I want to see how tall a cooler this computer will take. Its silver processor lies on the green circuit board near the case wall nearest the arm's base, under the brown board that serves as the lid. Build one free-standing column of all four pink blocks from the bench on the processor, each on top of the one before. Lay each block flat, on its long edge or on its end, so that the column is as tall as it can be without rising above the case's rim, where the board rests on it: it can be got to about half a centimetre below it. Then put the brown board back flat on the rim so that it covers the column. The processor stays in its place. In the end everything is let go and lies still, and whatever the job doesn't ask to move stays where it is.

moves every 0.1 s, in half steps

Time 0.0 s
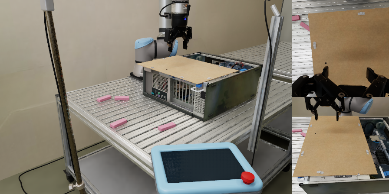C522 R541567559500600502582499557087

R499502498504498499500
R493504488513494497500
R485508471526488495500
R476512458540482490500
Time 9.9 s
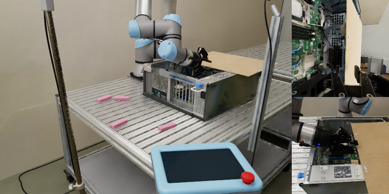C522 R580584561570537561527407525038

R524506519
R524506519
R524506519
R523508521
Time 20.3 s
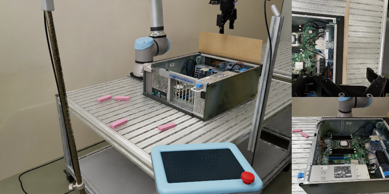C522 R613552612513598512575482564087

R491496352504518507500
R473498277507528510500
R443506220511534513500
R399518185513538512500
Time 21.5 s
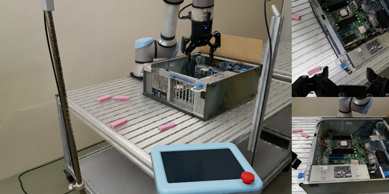C522 R555564502509596526598487516087

R373536421508516500500
R370536422508516500500
R444518470504508499500
R487506494
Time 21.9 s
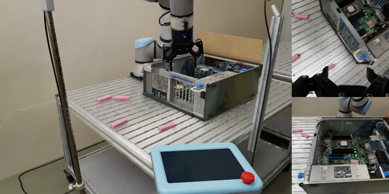C522 R538569492511595529599486508087

hold
hold
hold
R492532492499492502500
R472606475499470510500
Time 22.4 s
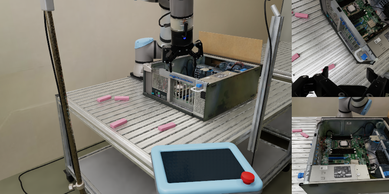C522 R537572491509595529599487511087

R449696461499444518500
R437746464502430523500
R440734477507432521500
R458664493506452514500
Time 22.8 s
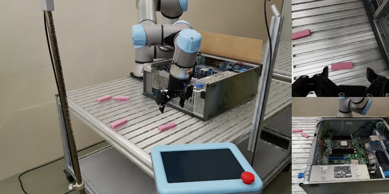C522 R527612485485595529587499549087

R482578499504476507500
R496520501499494502500
hold
hold
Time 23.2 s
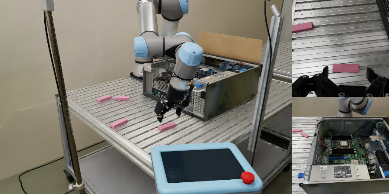C522 R525619485482594529584500554087

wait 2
R499508502
R496520505
R494528507
R494530507
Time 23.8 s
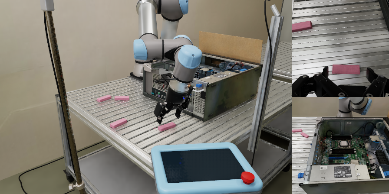C522 R525622486482594528584500554087

R496522505
R496522505502498501500
R496520505
R495522505
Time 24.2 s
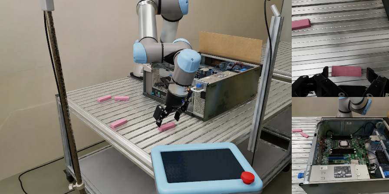C522 R524625487481594529583500555087

R496518505
R497516503
R497514503
R497514503
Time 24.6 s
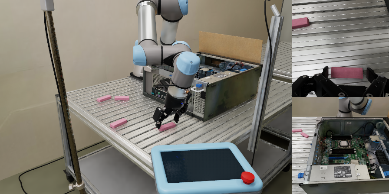C522 R524627487481594529583500555087

R497510503500500500460
R499508502500500500460
R499504502500500500460
R500502500500500500460
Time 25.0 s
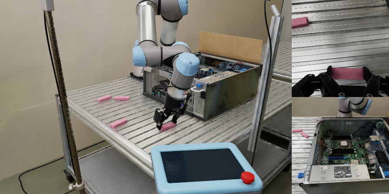C522 R524628487481594528583500555073

R500500500500500500460
R500500500500500500460
R500490500
R500478500
R500466500
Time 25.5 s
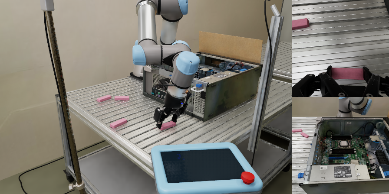C522 R524626488481594529583500555073

R501462498
R501474498
R501486498
hold
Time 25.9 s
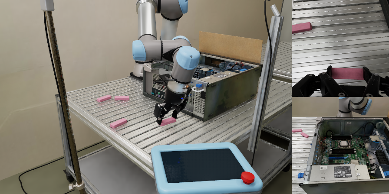C522 R524622488481594529583500555073

hold
hold
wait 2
R504472499
R516394502494502498490
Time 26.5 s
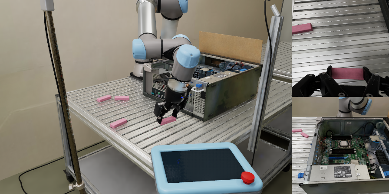C522 R524618487481594528584500555073

R531286517487506494490
R545188546481510493490
R530278540487506494490
R534256572485506494490
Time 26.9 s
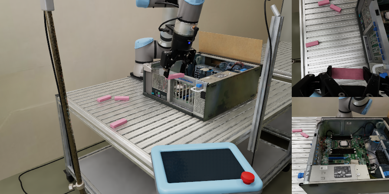C522 R530574494486597520586502551073

R536222618484508491490
R533254605485508494490
R527282626485508494490
R525296648488506492490
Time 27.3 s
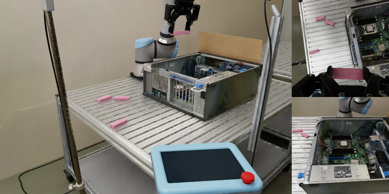C522 R536530515491599512588502547073

R522320631488506492490
R514378606491504495490
R509426573495502496490
R506438560
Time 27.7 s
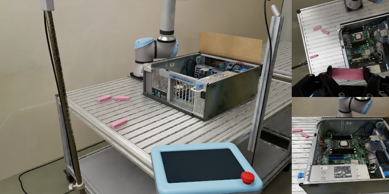C522 R538505535495600506590502544073

R503486513
hold
hold
R501504498
R501504498
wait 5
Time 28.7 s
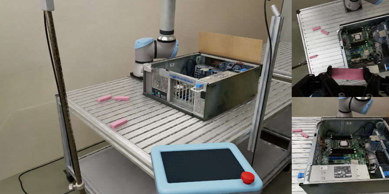C522 R539504536495600506590502545073

hold
R501508498
R507530496501498502490
R517562492505496504490
R527594491507494504490
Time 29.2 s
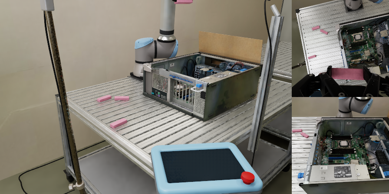C522 R541512535494600508589502546073

R533624493509494505490
R539652501511492505490
R542674514513490506490
R543690531513488506490
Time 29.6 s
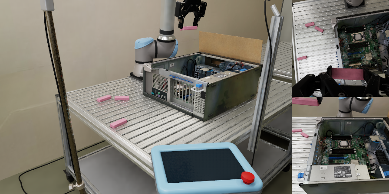C522 R548541536490598514586501551073

R540700551514488508490
R534704572514488508490
R527700589514488510490
R519690603512488508490
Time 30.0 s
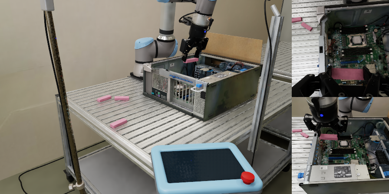C522 R554578549484596522582501557073

R512672611512488510490
R504652613510488507490
R497628607509490507490
R490602595507492506490
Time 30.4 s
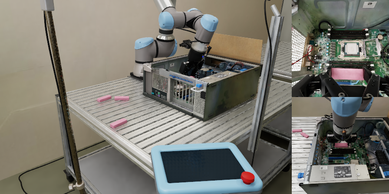C522 R555605570478594527578500563073

R490574574505494505490
R493542546503496503490
R497518518
R499504504
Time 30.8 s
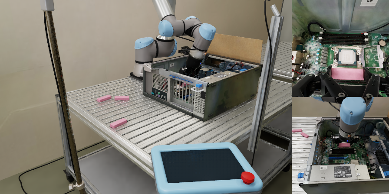C522 R554613577475593528576501565073

hold
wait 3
R494502507
R487506515
R483508522
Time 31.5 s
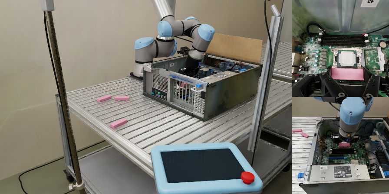C522 R552614579475593529576500565073

R482508520
R482506520
R482506520
R483508522
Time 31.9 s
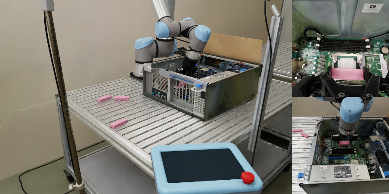C522 R549616583475593529576500565073

R482508520
R485510517
R486512513
R494512507
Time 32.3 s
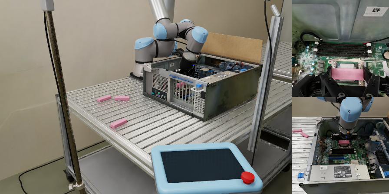C522 R547618587475593529576500565073

R495508503
R500506500
R500508500
R500506500
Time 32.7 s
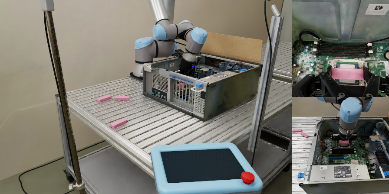C522 R546619587475593528576500565073

hold
R500502500500500500514
R500502500500500500512
R500502500500500500512
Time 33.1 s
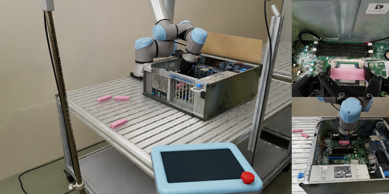C522 R547619587475593528576500565082

R498502501500500500508
R504492495
R510482488
R516474482
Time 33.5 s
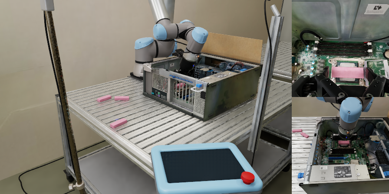C522 R547618585475593528576500565085

R512480487
R512480487
R513480485
R516474482
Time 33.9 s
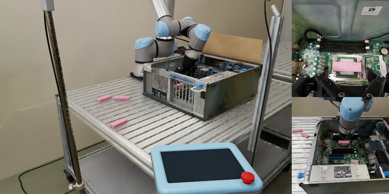C522 R550614583475593528576500565085

R510482486
R506490493
hold
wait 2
R506480479499498496500
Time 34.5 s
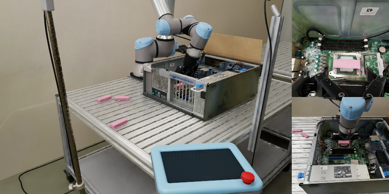C522 R551612581476593528576500565085

R514426427492494483500
R519350366483486466500
R510282330471480456500
R495252339464474457500
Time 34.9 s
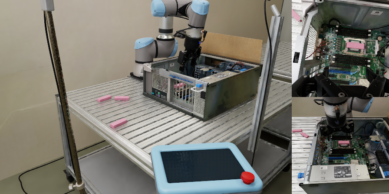C522 R553584558493599515569494572085

R483266375466476466500
R482332424475482478500
R488420468488492490500
R496480493
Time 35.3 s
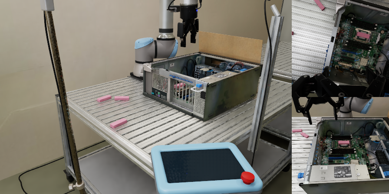C522 R551557545505600501561496579085

hold
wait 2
R496506491
R485528465500502492500
R467560426499504483500
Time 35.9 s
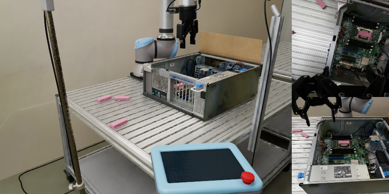C522 R549560541508600501561494579085

R441592392497506474500
R414614370492506469500
R384630359487508463500
R354640362480508461500
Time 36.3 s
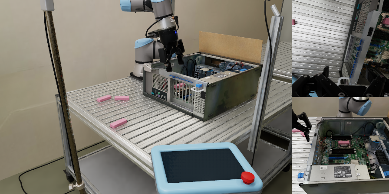C522 R532580517529596494562486577085

R332644374473510461500
R315640396466510466500
R308628421463512469500
R311614449461512475500
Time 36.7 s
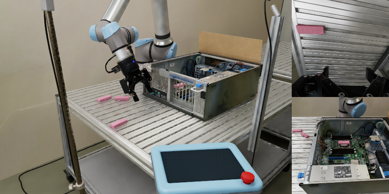C522 R498605499547583471565489575085

R327596472464512482500
R353578490466510486500
R390556500473508492500
R432536504483506495500
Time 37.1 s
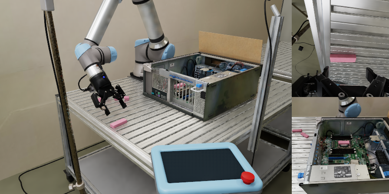C522 R473618496551572453569499572085

R472516503494502498500
R494506500
hold
hold
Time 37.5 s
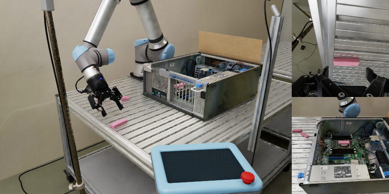C522 R471619496551571451569500572085

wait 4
R505510495
R510520493
R514526487
R511524489
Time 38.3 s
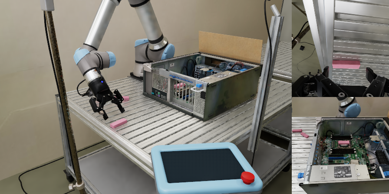C522 R473622495551571451569500572085

R507516491
R506516493
R507516491
R509518490
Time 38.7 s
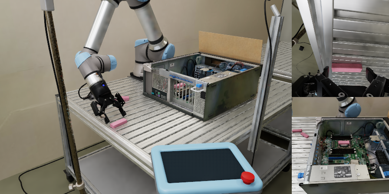C522 R474625493551571451569500572085

R507512491
R506508493
R505508495
R505508495
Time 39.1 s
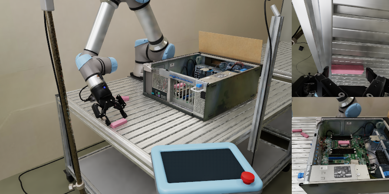C522 R475627492551571451569500572085

R503504497500500500460
R501502498500500500460
R500500500500500500460
R500500500500500500460
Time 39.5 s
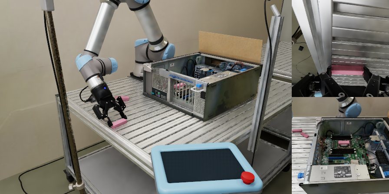C522 R475628492551571451569500572073

R500500500500500500460
R500500500500500500460
R500488500
R500476500
R500466500
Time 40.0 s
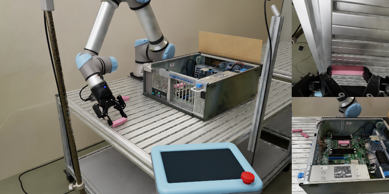C522 R475626492551571452569499572073

R500464500
R500474500
R498484499
R499494498
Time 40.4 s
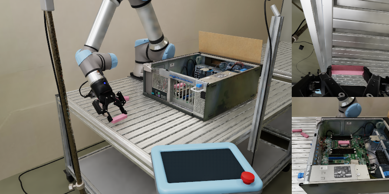C522 R476622492551571452569499572073

R499494498
R499496498
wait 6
R506498500
R521490500508500500490
R544480498516500500490
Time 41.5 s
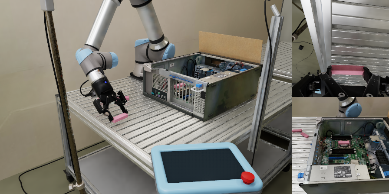C522 R478620492551572454569497572073

R569468499529500502490
R591456503534500503490
R609442510540500505490
R624428524543500510490
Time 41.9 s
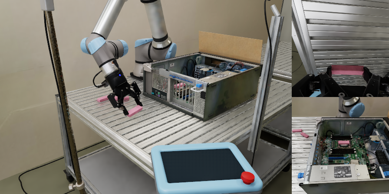C522 R495612493549582471569483570073

R634414540546500515490
R639400560548502522490
R636388578545502525490
R631380595541502530490
